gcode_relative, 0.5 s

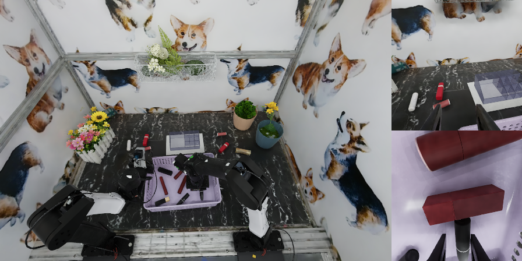R 226 -74 23, 1 -11 -99, -1 -99 11, 29. L 344 172 167, 99 -10 -5, -10 -99 -5, 41. Camera -129 -44 889, 64 -2 -77, -3 -100 0

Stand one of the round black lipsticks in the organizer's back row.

T1 G91 G1 X-1.1 Y0.4 Z-0.6 A-0.1 B-0.1 C0.2 S7.6
T2 G91 G1 X0.0 Y0.0 Z0.0 A0.0 B0.0 C0.0 S40.3
